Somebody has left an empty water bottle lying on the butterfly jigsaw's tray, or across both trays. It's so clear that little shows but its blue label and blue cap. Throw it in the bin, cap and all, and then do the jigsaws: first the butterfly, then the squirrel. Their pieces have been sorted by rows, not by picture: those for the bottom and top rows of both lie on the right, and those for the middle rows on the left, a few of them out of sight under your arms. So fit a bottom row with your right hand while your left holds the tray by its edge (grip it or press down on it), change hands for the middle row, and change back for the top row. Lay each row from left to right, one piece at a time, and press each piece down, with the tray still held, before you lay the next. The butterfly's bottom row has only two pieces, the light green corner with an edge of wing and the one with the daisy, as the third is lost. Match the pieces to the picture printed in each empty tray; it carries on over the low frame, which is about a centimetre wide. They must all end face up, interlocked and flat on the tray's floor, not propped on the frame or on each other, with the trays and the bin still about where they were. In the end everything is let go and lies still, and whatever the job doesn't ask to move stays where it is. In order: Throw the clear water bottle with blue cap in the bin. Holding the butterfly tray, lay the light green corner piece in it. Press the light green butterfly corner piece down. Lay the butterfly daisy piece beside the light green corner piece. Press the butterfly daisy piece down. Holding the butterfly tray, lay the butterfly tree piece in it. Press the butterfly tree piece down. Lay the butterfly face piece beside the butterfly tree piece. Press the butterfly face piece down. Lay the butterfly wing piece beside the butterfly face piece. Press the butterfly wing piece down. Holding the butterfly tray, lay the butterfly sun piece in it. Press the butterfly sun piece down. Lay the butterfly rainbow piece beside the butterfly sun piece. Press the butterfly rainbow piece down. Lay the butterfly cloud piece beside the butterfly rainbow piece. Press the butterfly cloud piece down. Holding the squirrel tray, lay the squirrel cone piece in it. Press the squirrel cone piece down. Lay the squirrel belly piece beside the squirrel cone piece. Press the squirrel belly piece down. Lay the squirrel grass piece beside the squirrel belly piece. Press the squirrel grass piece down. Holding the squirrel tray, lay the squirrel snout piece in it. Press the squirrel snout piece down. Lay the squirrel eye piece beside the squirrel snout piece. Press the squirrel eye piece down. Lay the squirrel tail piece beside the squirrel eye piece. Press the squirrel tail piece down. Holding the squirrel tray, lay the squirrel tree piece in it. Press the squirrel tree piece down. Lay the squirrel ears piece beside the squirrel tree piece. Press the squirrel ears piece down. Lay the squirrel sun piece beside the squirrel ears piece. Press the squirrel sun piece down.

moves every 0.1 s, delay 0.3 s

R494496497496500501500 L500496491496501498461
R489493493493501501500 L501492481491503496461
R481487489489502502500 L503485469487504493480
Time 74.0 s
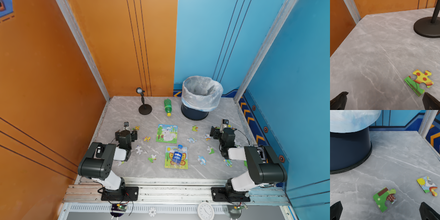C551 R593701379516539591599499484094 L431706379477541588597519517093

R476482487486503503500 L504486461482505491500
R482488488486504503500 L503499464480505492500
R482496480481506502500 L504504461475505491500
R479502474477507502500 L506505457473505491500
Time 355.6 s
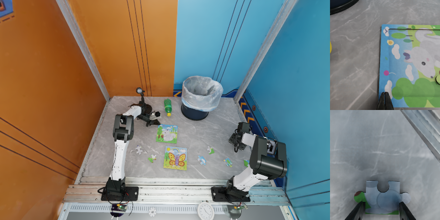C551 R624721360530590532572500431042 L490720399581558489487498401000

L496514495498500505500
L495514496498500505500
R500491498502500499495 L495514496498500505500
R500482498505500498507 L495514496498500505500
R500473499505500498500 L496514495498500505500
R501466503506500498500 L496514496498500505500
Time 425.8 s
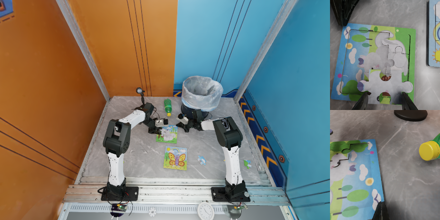C551 R522719395417549526530499596000 L495709378555584495493498400040

R504513496496502497500 L507509506502503500500
R504513496496502497500 L505511504
R504513496496502497500 L505509504503502500500
R504513496496502497500 L505511504
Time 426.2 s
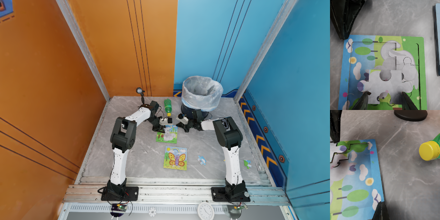C551 R522719395417549526530499596000 L499712381554584491489497401040

R504513496496502497500 L505511505503501499500
R504513496496502497500 L505512505503501499500
R504513496496502497500 L505510505
R504513496496502497500 L505510506
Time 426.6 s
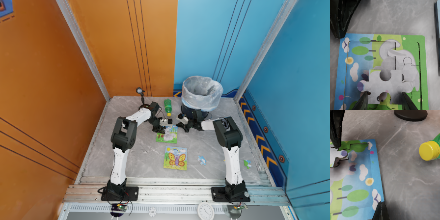C551 R522719395417549526530499596000 L500714380553584491488497401040

R504513496496502497500 L506510505
R504513496496502497500 L506509505
R504513496496502497500 L506507505
R504513496496502497500 L505504506
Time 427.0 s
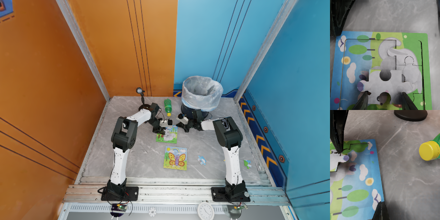C551 R522719395417549526530499596000 L500716380554584491488497401040

R504513496496502497500 L505503505
R504513496496502497500 L504503505
R504513496496502497500 L504503505
R504513496496502497500 L504503504
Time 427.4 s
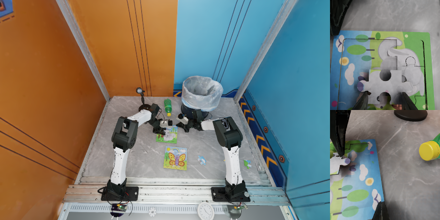C551 R522719395417549526530499596000 L500717380554584491488497401040

R504513496496502497500 L503502503
R504513496496502497500 L502500503
R504513496496502497500 L501499502
R504513496496502497500 L500499502
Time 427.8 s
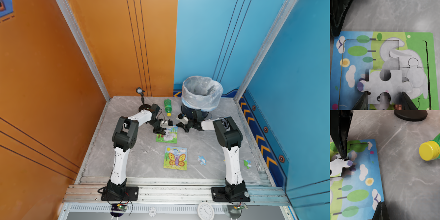C551 R522719395417549526530499596000 L501718381554584492487498401040

R504513496496502497500
R504513496496502497500
R504513496496502497500
R504513496496502497500
R504513496496502497500
R504513496496502497500 L500498501
R504513496496502497500
R504513496496502497500
R504514495495501497500 L498499501499499500500
R504516494495501497500 L497500501498497500500
R504516494495501497500 L497502500498498500500
R504516494495501497500 L498503499
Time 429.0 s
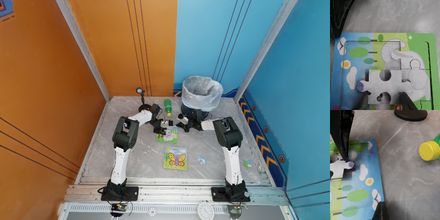C551 R522719395417549526530499596000 L501718381554584492487499401040

R504515494495501497500 L499504498
R504516494495501497500 L499504499
R504516494495501497500 L499503499
R504516494495501497500 L499503499
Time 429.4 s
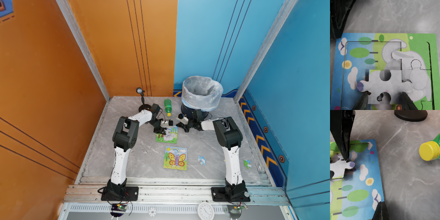C551 R522719395417549526529499596000 L501719381554584492487499401040

R504516494495502497500 L499502499
R504515494495502496500 L499502499
R504516494495502496500 L499502499
R504516494495502496500 L499502499
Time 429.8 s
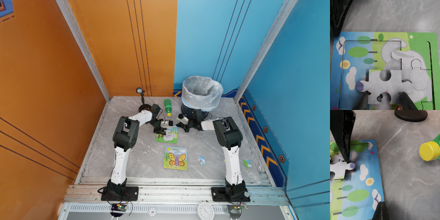C551 R522719395416549526529499596000 L501719381554584492487499401040

R504516495495502496500 L499502499
R504516494495502496500 L499502499
R504516495495502496500 L499502498
R504516494495502496500 L499502498
R504516494495502496500 L499502498
R504516494495502496500 L499502498
R504516494495502496500 L499501498
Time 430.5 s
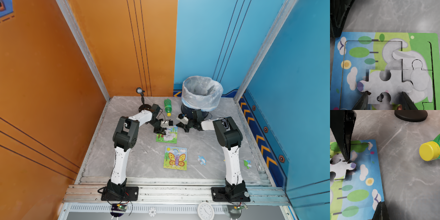C551 R522719395416549526529499596000 L501719382554584492488499401040

R505516495495502496500
R504516494495502496500
R504515495495502496500
R504516494495502496500
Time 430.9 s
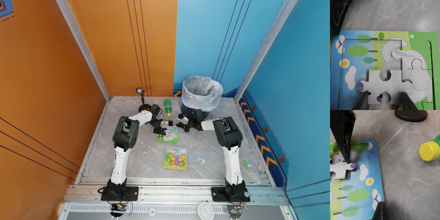C551 R522719395416549526529499596000 L501720381554584492488498401040

R504516494495502496500 L503495499
R504516494495502496500 L504491498
R504516494495502496500 L504490498
R504516494495502496500 L504488498
R504515495495502496500 L503489499
R504516495495502496500 L503491500
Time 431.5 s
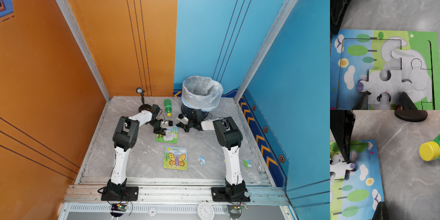C551 R522719395416549526529499596000 L501720381554584492489497401040

R505516495495502496500 L502492501
R504516495495502496500 L502493501
R504516494495502496500 L502494501
R504516494495502496500 L503495501
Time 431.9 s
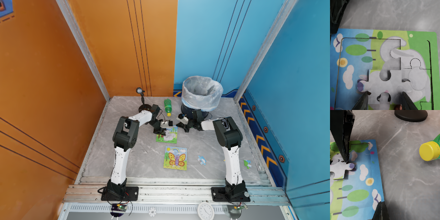C551 R522719395416549526529499596000 L501720381554584492489497401040

R504516494495502496500 L502495501
R504516494495502496500 L502496501
R504516495495502496500 L502497501
R504516494495502496500 L502497501
R504516494495502496500 L502498501
R504516495495502496500 L502498501
R504516494495502496500 L502498501
R504515495495502496500 L501499501
R504516494495502496500 L501499501
R504516495495502496500
R504516494495502496500
R505516495495502496500
R504516494495502496500
R504516495495502496500
R504516494495502496500
R504516494495502496500
R504516494495502496500
R504516494495502496500
R504516495495502496500
R504516494495502496500
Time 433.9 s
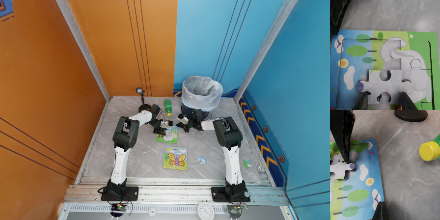C551 R522719395416549526529499596000 L501720381554584491489497401040

R504516495495502496500
R504516494495502496500 L501499500500499501514
R504515494495502496500 L501499501500499501507
R504516495495502496500
R504516495495502496500 L500499501
R504516494495502496500
R504515495495502496500
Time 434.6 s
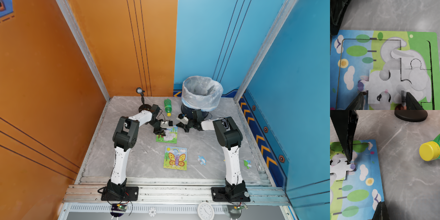C551 R522719395416549526529499596000 L501720381554584491489497401048

R504515495495502496500
R504516494495502496500 L499492501500500503500
R504516494495502496500 L499485501501500506500
R504516494495502496500 L501483498502500512500
R505516494495502496500 L502485493502500517500
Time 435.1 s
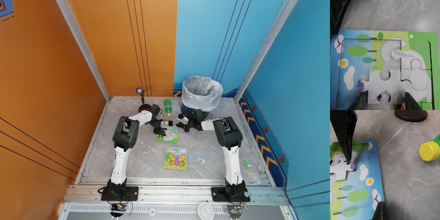C551 R522719395416549526529499596000 L501719381554584491489497401048

R505516495495502496500 L503490488502501521500
R504516494495502496500 L501493488502500523500
R504516494495502496500 L497496490503499523500
R505516495495502496500 L495499491503499524500
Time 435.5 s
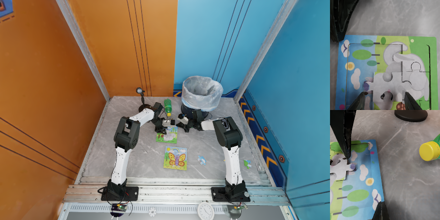C551 R522719395416549526529499596000 L504716381545589493488498401048

R504516495495502496500 L491505494501498519495
R504516494495502496500 L490510496500498513495
R504516495495502496500 L488515497499498509494
R504516494495502496500 L488515498499498507494
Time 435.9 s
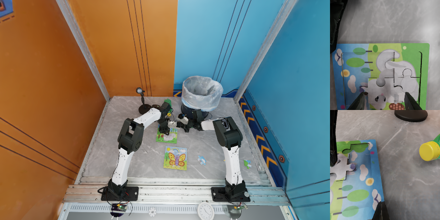C551 R522719395416549526529499596000 L507713378528596497486501401045

R504516494495502496500 L489515497499498506494
R505516495495502496500 L490516497498499505494
R504516494495502496500 L492516497498499504494
R504515494495502496500 L493515498499499504494
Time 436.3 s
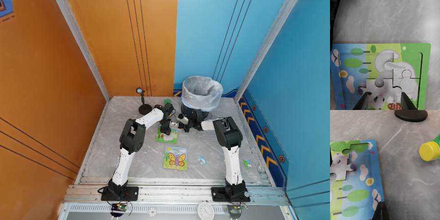C551 R522719395416549526529499596000 L506714378524597497486501401037

R504516494495502496500 L493514498499499504494
R504516495495502496500 L492514498499499504494
R504516495495502496500 L492514498499499503494
R504516494495502496500 L492514497499499504494
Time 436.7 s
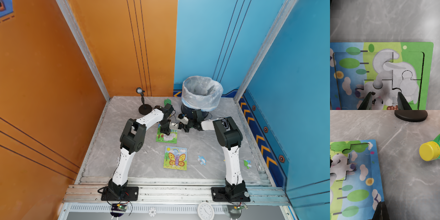C551 R522719395416549526529499596000 L506716378523597497487500401028

R504516494495502496500 L492514498499500504494
R505516494495502496500 L493512498499500503494
R505516494495502496500 L493512498499500503494
R504516494495502496500 L493512498499500503494
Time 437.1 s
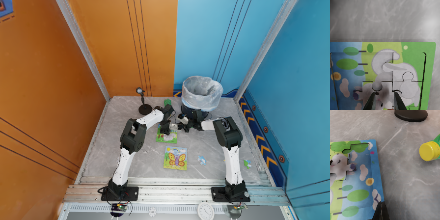C551 R522719395416549526529499596000 L506717378523597497487500401020

R504516494495502496500 L493512498499500503494
R504516495495502496500 L492512497499500504495
R504516495495502496500 L492513496498500504495
R504516494495502496500 L491514496498500504495
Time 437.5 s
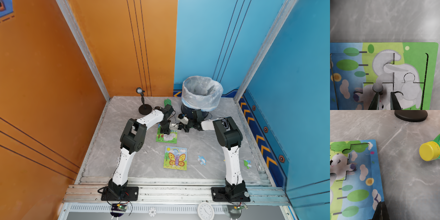C551 R522719395416549526529499596000 L506718378524597497487500401010

R504516494495502496500 L492516495497500505500
R504516494495502496500 L493518495497500505500
R504516495495502496500 L494517496497500505500
R504516494495502496500 L494515496497500505500
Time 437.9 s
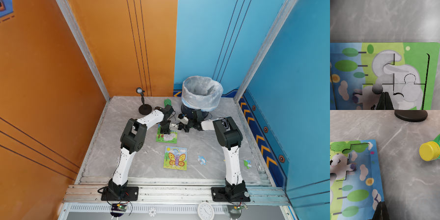C551 R522719395416549526529499596000 L506719378523597497487500401000

R504516495495502496500 L493516495497499505500
R504516494495502496500 L492516495497499505500
R504516494495502496500 L492516496497499505500
R504516494495502496500 L492516496497500505500
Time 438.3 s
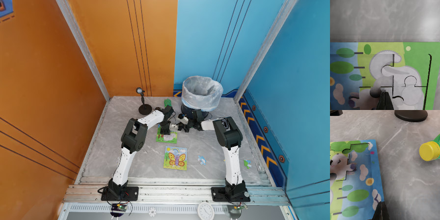C551 R522719395416549526529499596000 L506720378522597496487498401000

R504516494495502496500 L493516495497500505500
R504516495495502496500 L493516495497500505500
R504516495495502496500 L493516496497500505500
R504516494495502496500 L492515496498500504500
R504515495495502496500 L492515496498500504500
R504516494495502496500 L493515495498500504500
R504516494495502496500 L493515495498500504500
R504516494495502496500 L493515495498500504500
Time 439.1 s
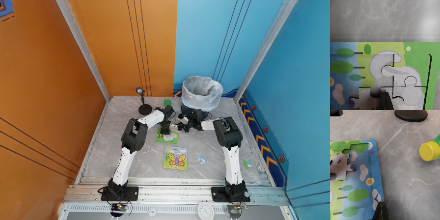C551 R522719395416549526529499596000 L506720378522597495487498401000

R504516494495502496500 L493515495498500504500
R504516494495502496500 L493515495498500504500
R504516494495502496500 L493515495498500504500
R505516495495502496500 L493515495498500504500
R504516495495502496500 L493515495498500504500
R504516494495502496500 L496501499501500502500
R504516494495502496500 L500488503503500499500
R504516495495502496500 L503475507506500497500
R504516495495502496500 L506462511509500495500
R504516494495502496500 L507458511510500494500
R504516494495502496500 L507454513511500494500
R504516495495502496500 L507454512511500494500
R504516495495502496500 L507457511510500494500
R504516495495502496500 L507460511509500494500
R504515495495502496500 L506463510508500494500
R504516494495502496500 L506464510508500494500
R504515495495502496500 L507464509508500495500
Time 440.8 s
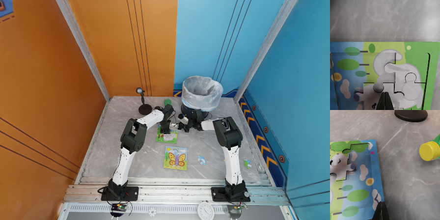C551 R522719395416549526529499596000 L506718378523597497487500401000

R504516494495502496500 L503466508506500493540
R504516494495502496500 L498473506503500492540
R505516495495502496500 L490487502497500490533
R504516495495502496500 L484499499492500488511
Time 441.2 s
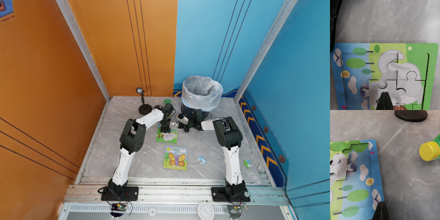C551 R522719395416549526529499596000 L507712380526597502487506401016

R504516494495502496500 L483506496490501488506
R504516494495502496500 L486509492490503488500
R504516494495502496500 L495513490492504490500
R504515495495502496500 L502517489494505493500
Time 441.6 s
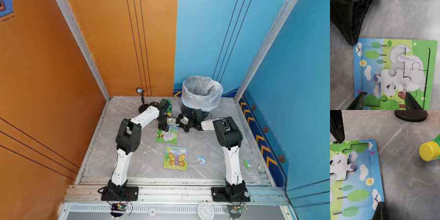C551 R522719395416549526529499596000 L502708384534594502492505400050

R504516494495502496500 L505519489496504495500
R504516494495502496500 L505517492497504496500
R505516495495502496500 L504518492497503497500
R505516495495502496500 L504517494497503497500
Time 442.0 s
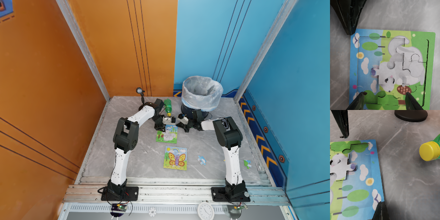C551 R522719395416549526529499596000 L500710383539592498492501400050

R504515495495502496500 L503520492497503497500
R504516494495502496500 L503519492496503498500
R504516494495502496500 L502521491496503498500
R504516494495502496500 L503521492496503498500
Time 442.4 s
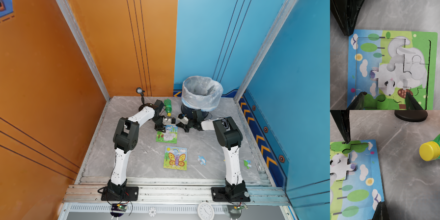C551 R522719395416549526529499596000 L500712383540592498491502400050

R505516495495502496500 L502521492496503498500
R505516495495502496500 L502520491495503498500
R504516494495502496500 L502519491495502498500
R504516494495502496500 L502519490495502498500
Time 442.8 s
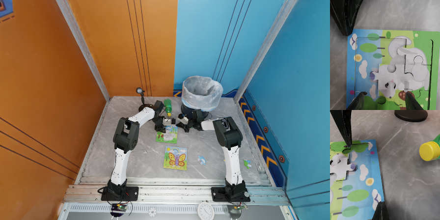C551 R522719395416549526529499596000 L500713383540591499491503400050

R504516495495502496500 L502519490495502499500
R504516494495502496500 L502518490494502499500
R505516495495502496500 L502515493495502499500
R504516494495502496500 L501511495497502499500
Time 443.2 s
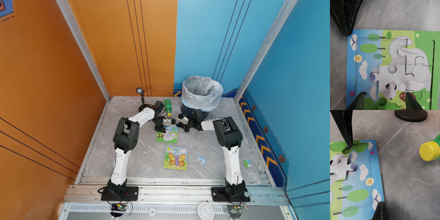C551 R522719395416549526529499596000 L500714383541591499491503400050

R504516494495502496500 L501506496
R504515495495502496500
R505516495495502496500
R504516494495502496500
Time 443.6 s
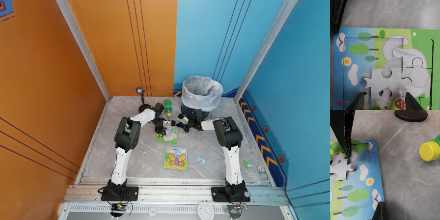C551 R522719395416549526529499596000 L501718381541591494489499401050

R504516494495502496500
R505516495495502496500
R505516495495502496500 L499501500499499501500
R504515495495502496500 L498503501
R504516494495502496500 L498504501
R504516494495502496500 L499506500
R504516495495502496500 L499507501
R504516494495502496500 L499507501
R504516494495502496500 L498507500
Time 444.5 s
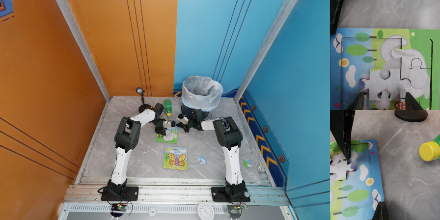C551 R522719395416549526529499596000 L501718381542591494488499401050

R504516495495502496500 L498506500
R505516495495502496500 L498505499
R504516495495502496500 L498505500
R504516495495502496500 L498505500
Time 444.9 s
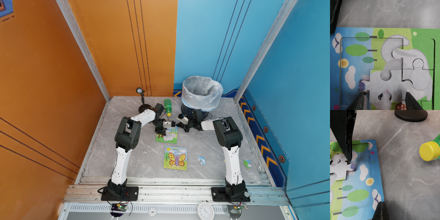C551 R522719395416549526529499596000 L501719381542591494488499401050

R504516495495502496500 L498504500
R504516494495502496500 L498504500
R504516494495502496500 L499502500
R504516495495502496500
R504516495495502496500
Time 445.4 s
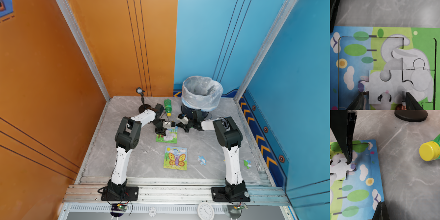C551 R522719395416549526529499596000 L501720381542591494488498401050

R504516494495502496500
R504516495495502496500
R505516495495502496500
R504516494495502496500
R504516495495502496500
R504516494495502496500 L499500500500500501495
R504516494495502496500 L499500500500500501495
R505516495495502496500 L499500500500500501494
R504516495495502496500 L499500500500500501494
R504516494495502496500 L499500500500500501494
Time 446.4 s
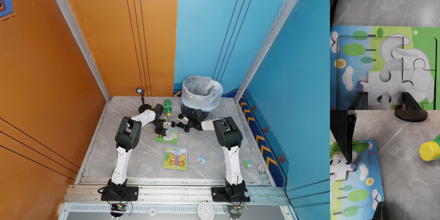C551 R522719395416549526529499596000 L501720381542591494489498401045

R505516495495502496500
R504516495495502496500
R504516494495502496500
R504516495495502496500
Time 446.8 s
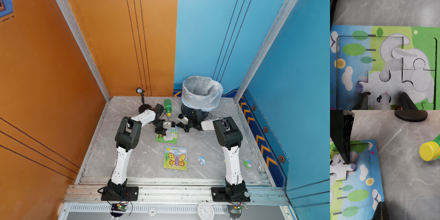C551 R522719395416549526529499596000 L501720381542591494489498401041

R504516494495502496500 L499487500503500500495
R504516495495502496500 L499475500505500499507
R504516495495502496500 L499475500505500498500
R504515495495502496500 L500476500505500498500
R504515495495502496500 L501479500504500497500
R504516495495502496500 L501483500503500498500
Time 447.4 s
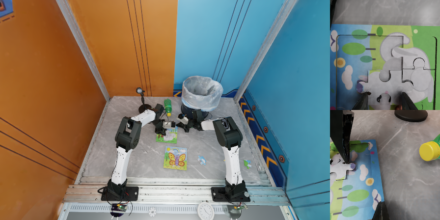C551 R522719395416549526529499596000 L500720381541591494489499401040

R504516494495502496500 L501484499503500498500
R504516495495502496500 L502484500503500498500
R504516495495502496500 L503485500500501493500
R504515495495502496500 L504488501497501489500
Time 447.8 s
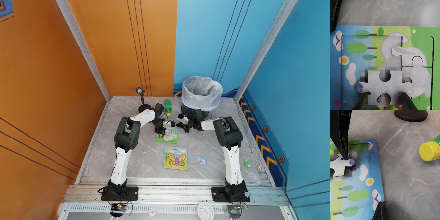C551 R522719395416549526529499596000 L500718381541591495489500401040

R504516495495502496500 L504498500496501490500
R504516495495502496500 L505503500496502492500
R504515495495502496500 L507507499498503494500
R504516494495502496500 L508509498498503495500
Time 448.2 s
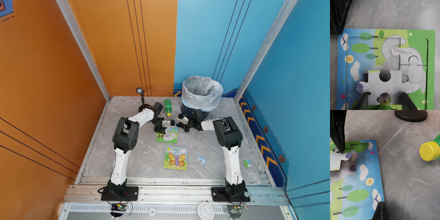C551 R522719395416549526529499596000 L499715381545589495491500400040

R505516495495502496500 L507513499498503495500
R504516494495502496500 L507516499498503496500
R504516494495502496500 L506516499498503496500
R504516494495502496500 L506516498498503497500
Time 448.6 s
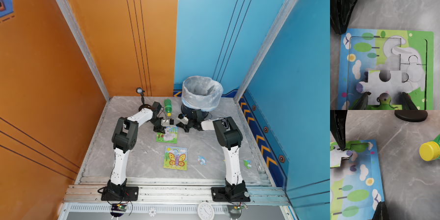C551 R522719395416549526529499596000 L500714382546588495491499400040

R504516495495502496500 L505516498498503497500
R504516495495502496500 L505516497498503497500
R504516494495502496500 L505515498498503497500
R504516495495502496500 L505514498498503497500
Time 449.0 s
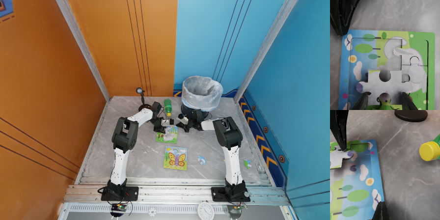C551 R522719395416549526529499596000 L500715382547588496491500400040

R504516495495502496500 L505511498498502497500
R504516494495502496500 L503507498
R504516495495502496500 L502502499
R504516495495502496500
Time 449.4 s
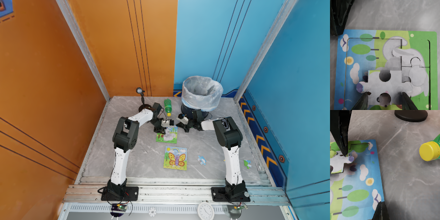C551 R522719395416549526529499596000 L501718381548587494489499401040

R504516495495502496500
R504516495495502496500
R504516494495502496500
R504516494495502496500
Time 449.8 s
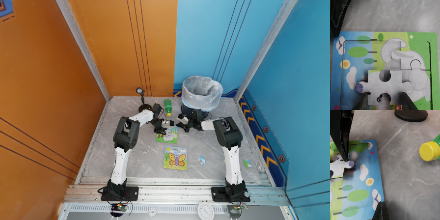C551 R522719395416549526529499596000 L501718381550586493488499401040

R504516495495502496500 L499501500500501500500
R504516494495502496500 L499502499501502500500
R504516495495502496500 L499502500
R504516494495502496500 L499502500
R504516494495502496500 L499502500
R504516495495502496500 L499503500
R504516494495502496500 L499503500
